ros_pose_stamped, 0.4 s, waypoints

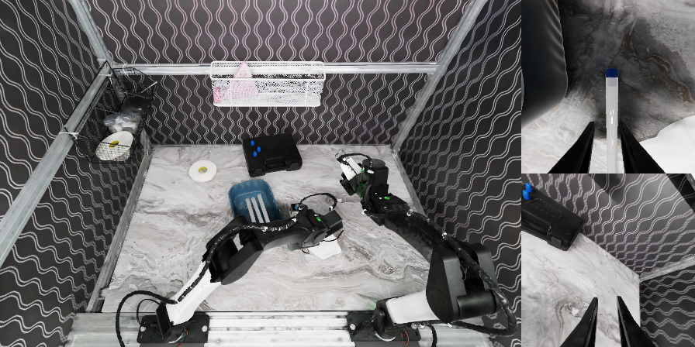R 445 -256 198, 90 2 -43, 28 -79 55, 25. L 270 -77 19, 35 9 -93, 18 -98 -3, 35. Camera -120 54 886, 62 0 -78, -1 -100 0
right_pose: {position: {x: 0.4454, y: -0.2564, z: 0.1979}, orientation: {x: 0.797, y: 0.281, z: 0.508, w: 0.167}}
right_gripper: {position: 0.0250}
left_pose: {position: {x: 0.2701, y: -0.0767, z: 0.0189}, orientation: {x: -0.979, y: -0.086, z: -0.184, w: 0.031}}
left_gripper: {position: 0.0348}

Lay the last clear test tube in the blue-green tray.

right_pose: {position: {x: 0.4456, y: -0.2563, z: 0.1979}, orientation: {x: 0.797, y: 0.281, z: 0.507, w: 0.168}}
right_gripper: {position: 0.0245}
left_pose: {position: {x: 0.2709, y: -0.0818, z: 0.0165}, orientation: {x: -0.979, y: -0.086, z: -0.184, w: 0.021}}
left_gripper: {position: 0.0349}
